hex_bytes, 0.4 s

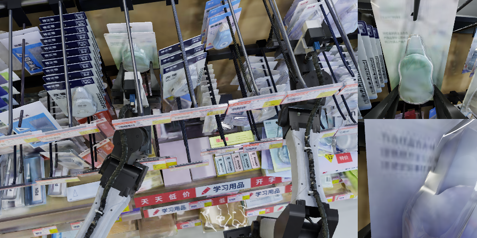R 268 685 514, -9 -32 94, 100 -4 8, 93. L -93 697 387, -4 -19 98, 100 1 4, 60. Camera 1140, 0 93 36, 100 0 0

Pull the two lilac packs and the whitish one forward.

7EE7F68298008008000008008008008008008006E9
